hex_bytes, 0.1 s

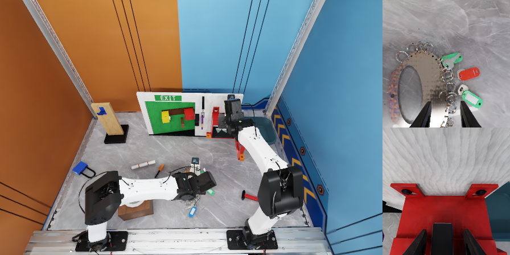R 164 652 595, 2 64 77, 100 1 -4, 46. L 18 809 347, 18 81 55, 98 -11 -16, 37. Camera 888, -1 77 64, 100 1 0

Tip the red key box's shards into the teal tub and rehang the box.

8008008008008008008477DD7738058577667BC9DE
